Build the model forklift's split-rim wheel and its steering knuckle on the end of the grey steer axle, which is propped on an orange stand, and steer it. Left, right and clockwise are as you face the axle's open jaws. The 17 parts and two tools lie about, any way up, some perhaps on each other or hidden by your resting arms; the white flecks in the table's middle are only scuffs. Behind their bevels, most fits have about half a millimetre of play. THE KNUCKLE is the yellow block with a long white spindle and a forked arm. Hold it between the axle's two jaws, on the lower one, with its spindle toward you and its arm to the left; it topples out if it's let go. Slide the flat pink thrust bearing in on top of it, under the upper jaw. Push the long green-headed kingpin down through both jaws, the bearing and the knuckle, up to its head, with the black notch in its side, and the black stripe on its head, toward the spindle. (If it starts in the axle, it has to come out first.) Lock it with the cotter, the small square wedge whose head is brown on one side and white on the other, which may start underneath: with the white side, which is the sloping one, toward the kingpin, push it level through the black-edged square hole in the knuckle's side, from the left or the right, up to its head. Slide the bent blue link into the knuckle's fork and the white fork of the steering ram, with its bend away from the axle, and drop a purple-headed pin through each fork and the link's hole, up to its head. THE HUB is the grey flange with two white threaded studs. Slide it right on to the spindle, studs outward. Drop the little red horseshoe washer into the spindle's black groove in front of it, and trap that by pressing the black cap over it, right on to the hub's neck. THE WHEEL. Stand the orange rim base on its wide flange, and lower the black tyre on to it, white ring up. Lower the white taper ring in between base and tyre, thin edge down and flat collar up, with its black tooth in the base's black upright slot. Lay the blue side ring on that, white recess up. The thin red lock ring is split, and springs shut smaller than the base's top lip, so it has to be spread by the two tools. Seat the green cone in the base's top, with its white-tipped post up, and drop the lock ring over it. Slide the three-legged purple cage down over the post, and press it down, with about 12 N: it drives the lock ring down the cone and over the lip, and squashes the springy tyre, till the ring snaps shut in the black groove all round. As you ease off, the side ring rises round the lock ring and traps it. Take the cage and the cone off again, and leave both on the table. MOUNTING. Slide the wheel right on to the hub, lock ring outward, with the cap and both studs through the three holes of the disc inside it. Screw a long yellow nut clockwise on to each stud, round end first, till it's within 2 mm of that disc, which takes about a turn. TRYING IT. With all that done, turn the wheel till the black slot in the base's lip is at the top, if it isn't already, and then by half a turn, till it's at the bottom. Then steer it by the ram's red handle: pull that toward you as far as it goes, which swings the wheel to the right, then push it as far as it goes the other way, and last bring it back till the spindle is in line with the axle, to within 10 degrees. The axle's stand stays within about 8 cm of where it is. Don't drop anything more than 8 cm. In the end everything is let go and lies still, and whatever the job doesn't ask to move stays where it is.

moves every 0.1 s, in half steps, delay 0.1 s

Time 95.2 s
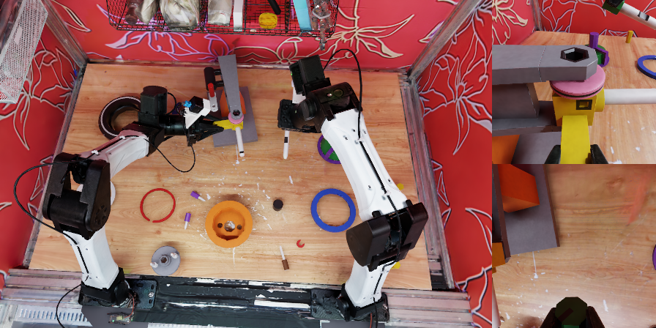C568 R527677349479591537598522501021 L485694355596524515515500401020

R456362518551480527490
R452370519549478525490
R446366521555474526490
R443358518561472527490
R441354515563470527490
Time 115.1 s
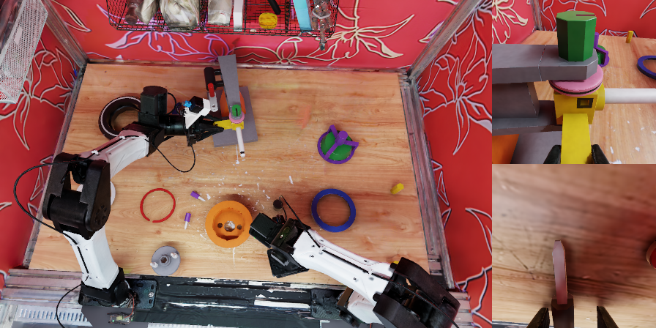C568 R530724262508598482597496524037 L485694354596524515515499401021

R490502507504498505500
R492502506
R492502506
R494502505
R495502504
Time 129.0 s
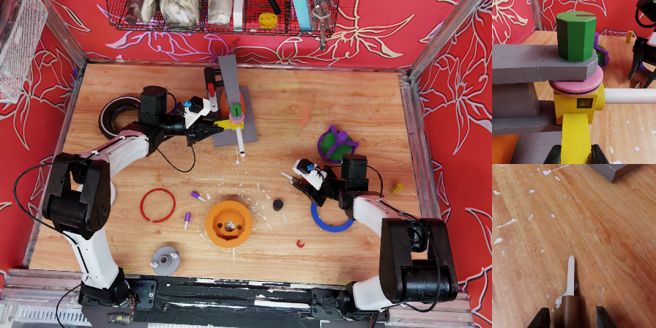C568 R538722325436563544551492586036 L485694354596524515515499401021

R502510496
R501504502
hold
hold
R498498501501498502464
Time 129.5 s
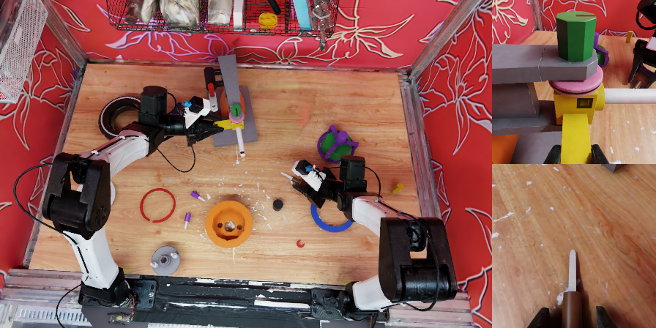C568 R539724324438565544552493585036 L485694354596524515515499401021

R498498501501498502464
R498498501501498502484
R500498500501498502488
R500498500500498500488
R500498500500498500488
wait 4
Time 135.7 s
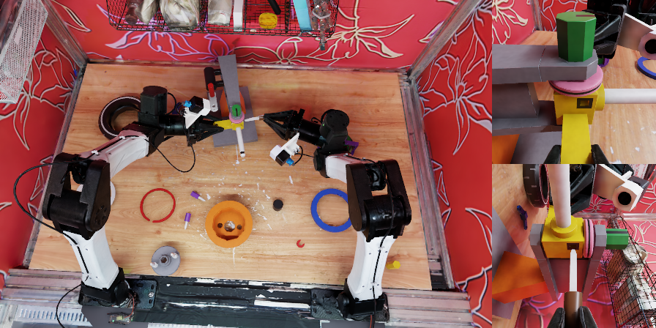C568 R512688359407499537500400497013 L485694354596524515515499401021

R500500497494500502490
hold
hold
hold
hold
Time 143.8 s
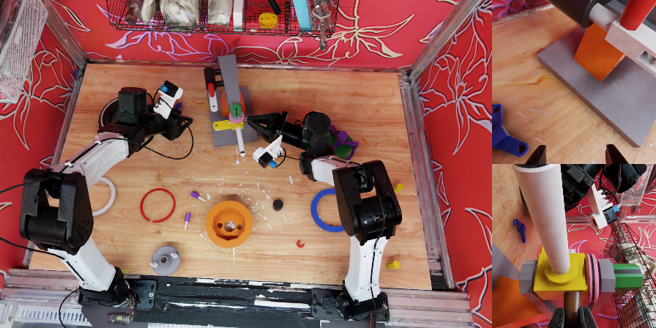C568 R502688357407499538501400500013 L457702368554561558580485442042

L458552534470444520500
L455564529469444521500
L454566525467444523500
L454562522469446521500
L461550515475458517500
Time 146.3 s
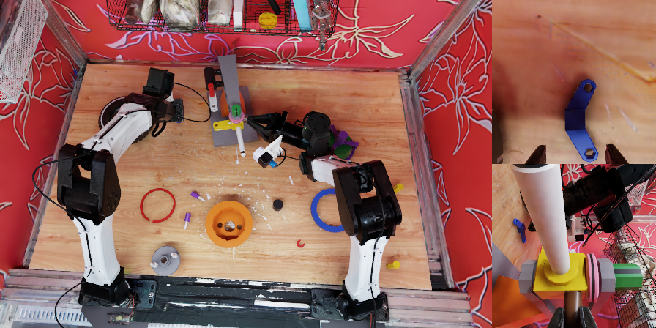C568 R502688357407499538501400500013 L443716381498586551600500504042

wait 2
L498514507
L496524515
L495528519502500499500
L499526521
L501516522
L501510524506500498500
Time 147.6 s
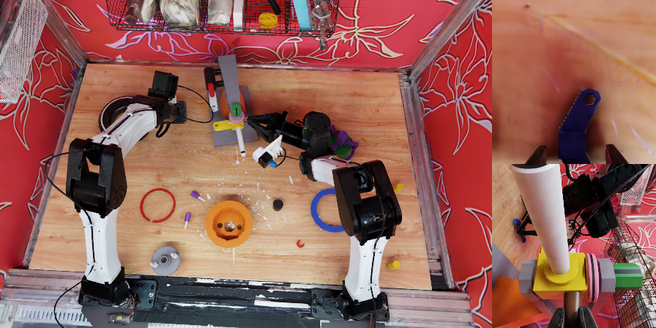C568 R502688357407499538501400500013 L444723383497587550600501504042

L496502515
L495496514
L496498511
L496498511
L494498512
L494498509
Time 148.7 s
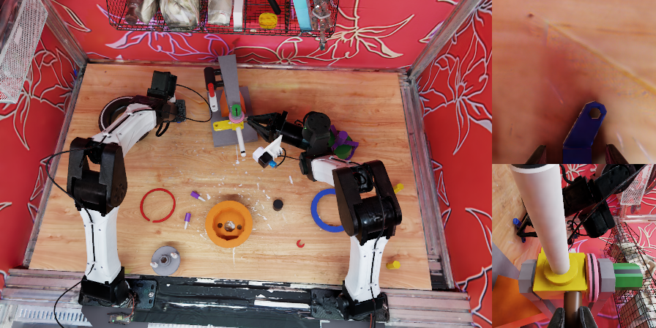C568 R502688357407499538501400500013 L443724386498585552600500505042

L502500499500502500460
L502500499500502500460
L502500499500502500478
L500502497498500501482
L500502497498500501482
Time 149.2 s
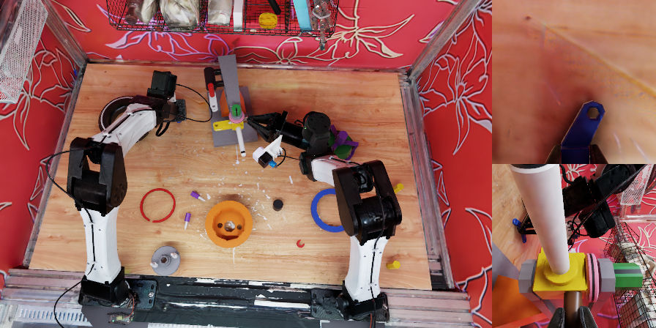C568 R502688357407499538501400500013 L443724386498585552600499504019

L500502497498500501482
L499502496
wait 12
L505476494
L510450490
L523424477
L537400472502496499490
L561380461508494497490
L576366458514490495490
L575378456515486494490
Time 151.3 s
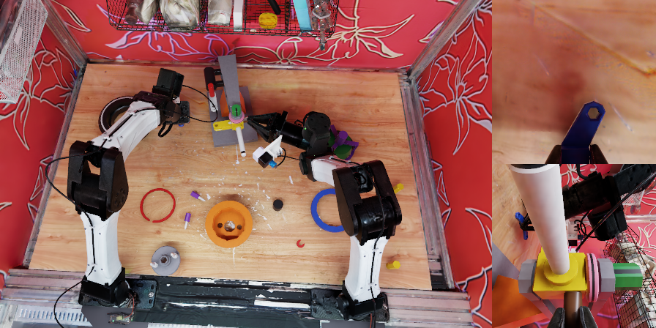C568 R502688357407499538501400500013 L448717379496588547600503503019

L566396455512484493490
L548420464510482493490
L540430467510482493490
L535430473511484494490
L533426477512486493490
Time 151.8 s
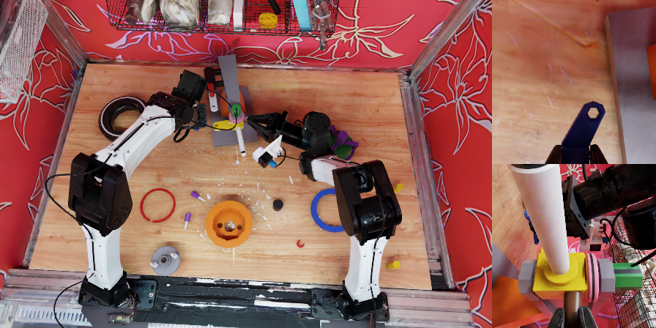C568 R502688357407499538501400500013 L461707369494588547600504507019

L529426485514488492490
L526428491514488492490
L519432495514488492490
L516436498514490492490
L516440498514490492490
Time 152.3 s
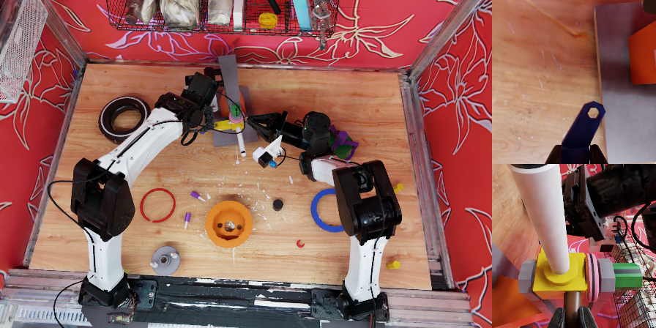C568 R502688357407499538501400500013 L466703364491588547599504510019

L516440498514492492490
L517438499514492492490
L517436499514492492490
L514438502514494492490
L511442504513494490490
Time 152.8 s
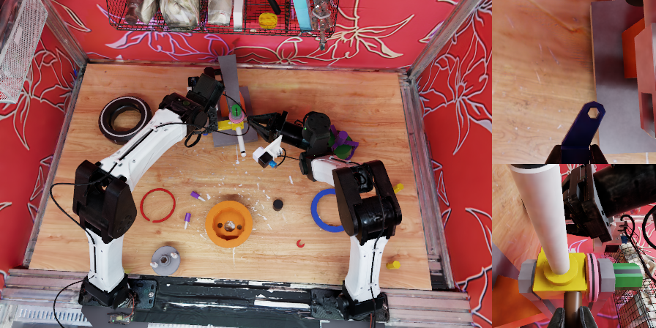C568 R502688357407499538501400500013 L468701362490588547599505512019

L506448505513494490490
L506448508513494490490
L507448510514494492490
L506448511514496492490
L506454511514496492490
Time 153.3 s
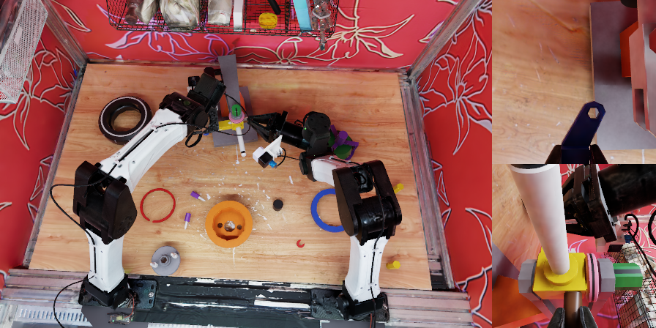C568 R502688357407499538501400500013 L469699362490588547599504513019

L505468506510498493490
L504488505505498496490
L504502505
L504508505
L504508505
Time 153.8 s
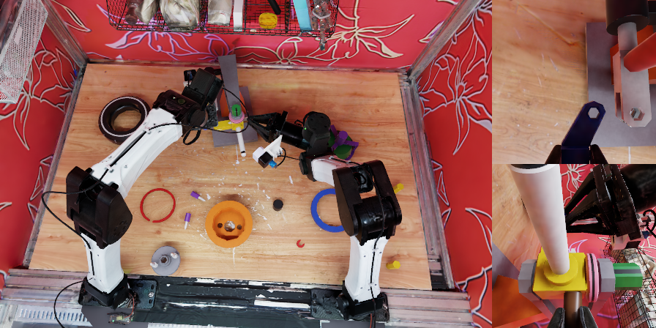C568 R501688357407499538501400500013 L469693362492585552599500515019

L502510503
L501510502
L501510502
L500512500
L500512500
L500512500
L500512500
L500510500
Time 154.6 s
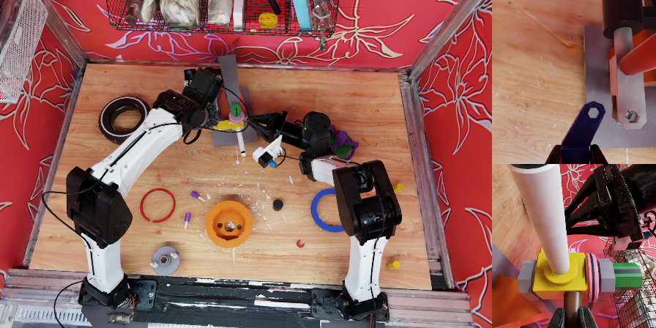C568 R502688357407499538501400500013 L469693363493585552599499515019

L500506500
hold
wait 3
L503500498
L508502497
L512504496
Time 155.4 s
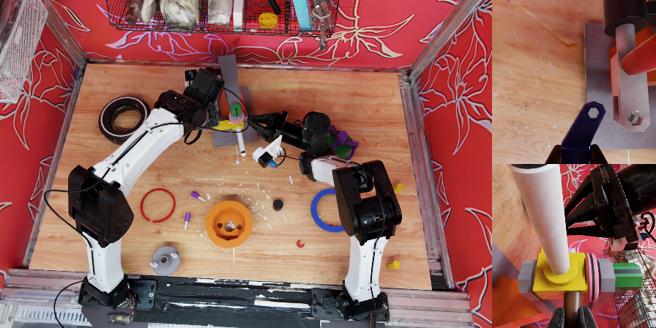C568 R501688357407499538501400500013 L470694363492585552599500515019

L513504498
L509502498
hold
L496502498
L495502496
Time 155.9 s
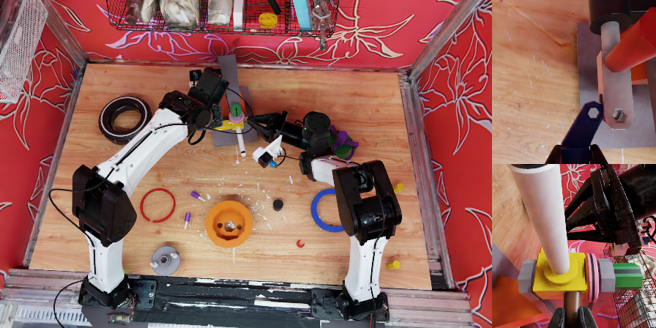C568 R501688357407499538501400500013 L472694363493585552599499514019

L495502496
L495502496
L498502497
hold
L504500499497498500509
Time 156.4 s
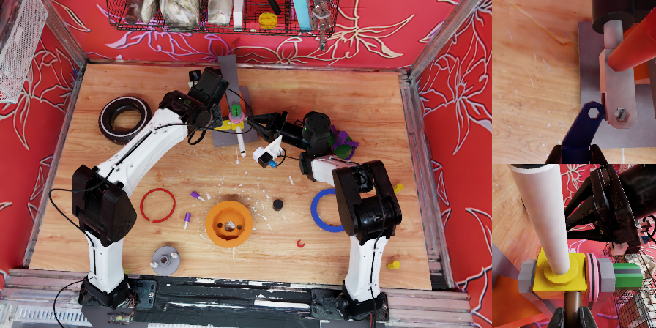C568 R501688357407499538501400500013 L472694363492585552599500515019

L511500502
L517502502
L520504500
L523502500
L528502501
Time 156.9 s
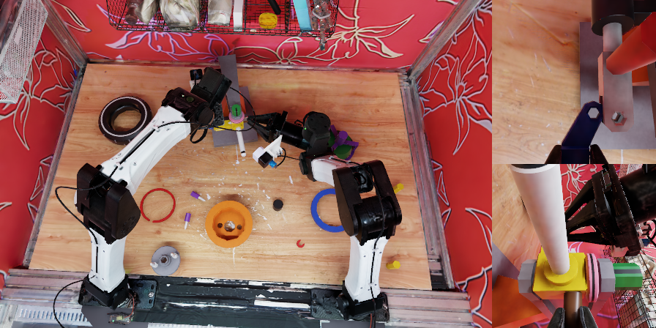C568 R501688357407499538501400500013 L472694363490586551599501517019

L527502499
L527502499501504494500
L527504499502504493500
L527504499502504493500
L527504502502504493500
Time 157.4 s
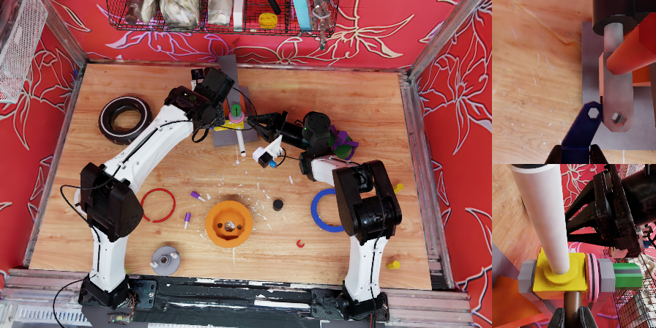C568 R501688357407499538501400500013 L472694363488586550598503518019

L528504501501504492500
L526504501501504492500
L524502502501504492500
L524502502501504492500
L522502503502506493500
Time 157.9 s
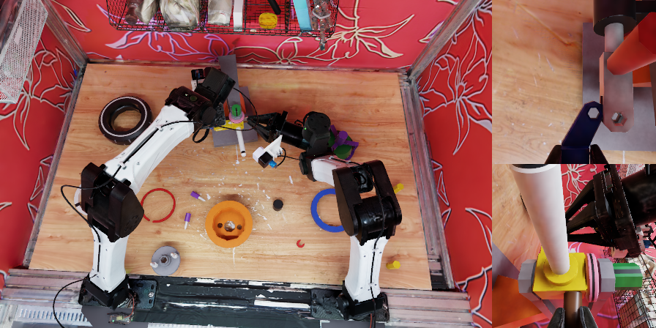C568 R502688357407499538501400500013 L472694363487585551598504518019

L522502503502504493500
L521502501501504494500
L520502503501504494500
L520502503501504494500
L506502501
L477502500
L477502500
L479500499
L479502499
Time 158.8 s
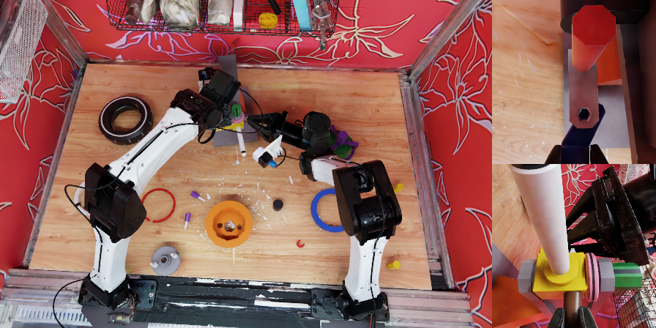C568 R502688357407499538501400500013 L478694364493585552599498515020

L480502497496498505500
L480502497499498506500
L483502498498498507500
L486502495499498506500
L488502494
L488502494
L489502496
L489502496
L491502494
L491502494
L491502494
L491502494
L491502494
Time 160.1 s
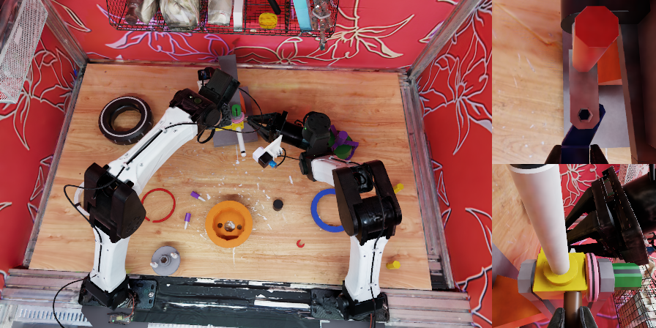C568 R502688357407499538501400500013 L478694364494585552599498515020

L491502494
L492502496
L493500498
L493500498
L496500498
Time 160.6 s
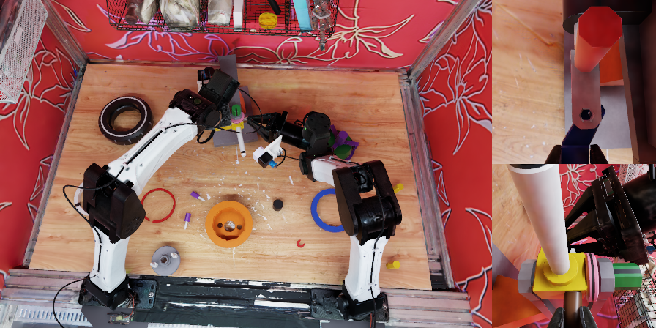C568 R502688357407499538501400500013 L478694364493585553599498515020

L496500498
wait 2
L486500498
L476500498
L477502500
L476502501
L480502503500500497500
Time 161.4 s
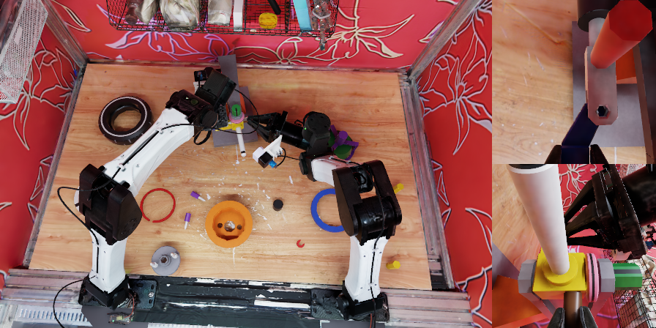C568 R501688357407499538501400500013 L475694363492585552599500516020

L480502503
L480502503500498497500
L484498505
L498480514511498492500
L507468520514498489500
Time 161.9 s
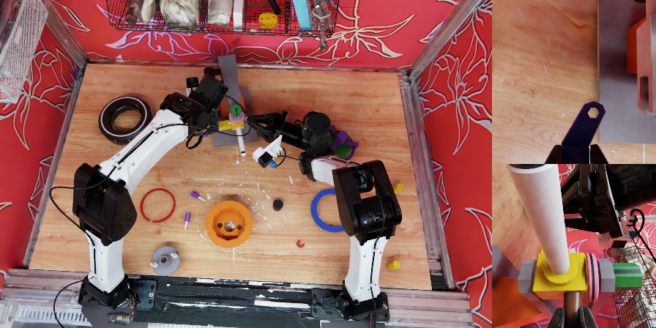C568 R501688357407499538501400500013 L467699359486588545598507517020

L513460523518498487500
L516452528520498487500
L517452529522500486500
L517452529522500486500
L517452529521500484500
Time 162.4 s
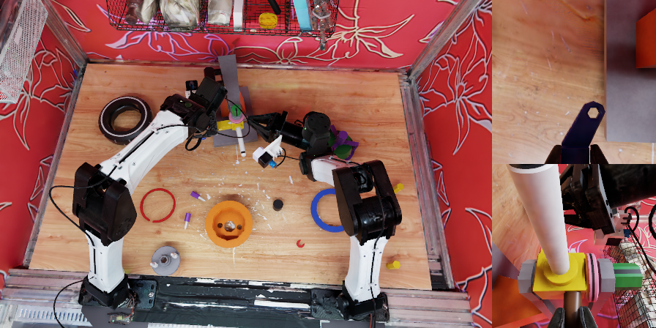C568 R501688357407499538501400500013 L466701358484589543598509518020

L520450533521500484500
L519454531519500485500
L518466527516500488500
L516478521511500492500
L512488513508500494500
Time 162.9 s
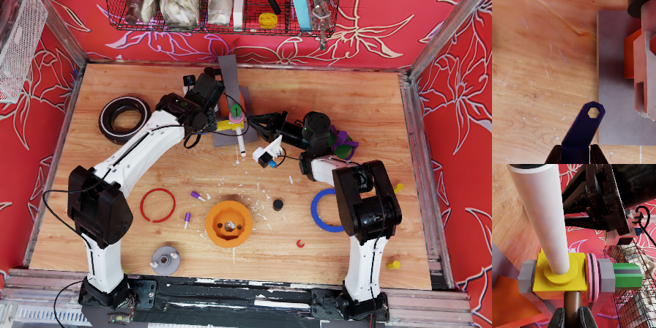C568 R501688357407499538501400500013 L467696361488586549598503518020

L508494507
L506498501
L503500498
hold
hold
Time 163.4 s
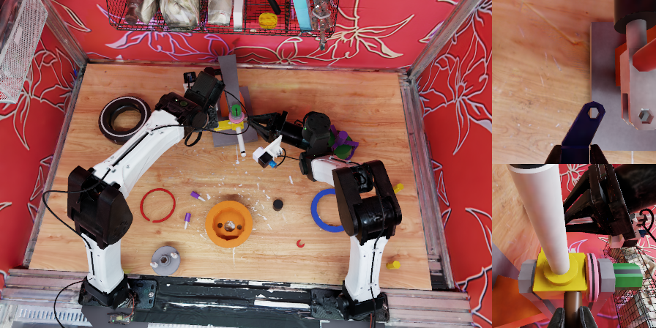C568 R501688357407499538501400500013 L468695362490585552598501518020

L509500498497502500500
L513498498
L516498498496502498500
L515510496494502499500
L515520494491502502500
L511526492491502504500
L508530491491500504500
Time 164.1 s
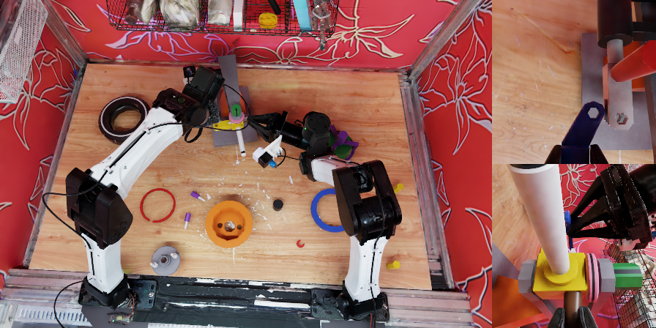C568 R501688357407499538501400500013 L470690364493583555598497518020

L506538491489500506500
L503542490489500506500
L503540490489500506500
L502540493489500506500
L502540493489500506500
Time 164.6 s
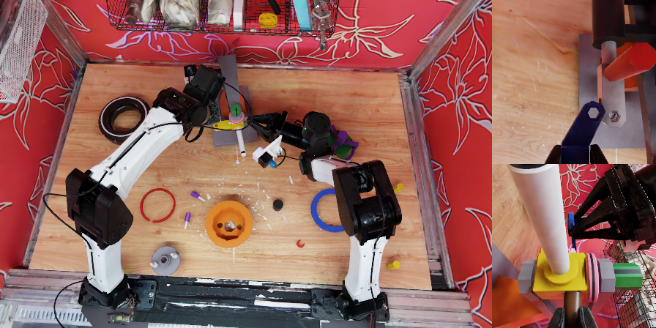C568 R501688357407499538501400500013 L471689364493583555598496517020

L501532494491500504500
L500516497
hold
L501494502
L501494502
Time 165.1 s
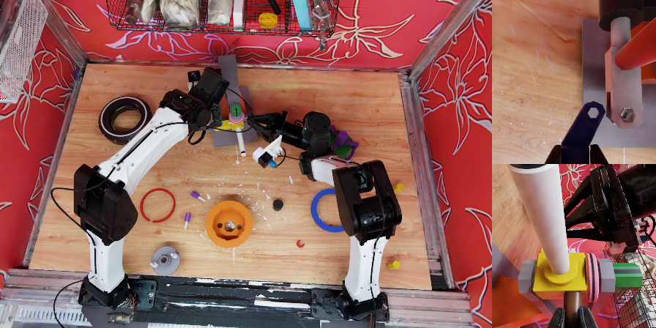C568 R501688357407499538501400500013 L471695363491586550598500517020

L501494502
L500496500
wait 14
L506498501
L511498502
L517498502
L519498505
L520500507
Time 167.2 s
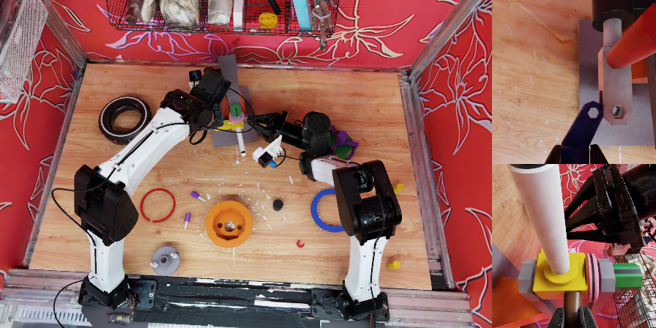C568 R501688357407499538501400500013 L472694362492586551599499517020

L524502512
L524502512
L523502510
R499500498500500500508 L520500513
R499500498 L517500512
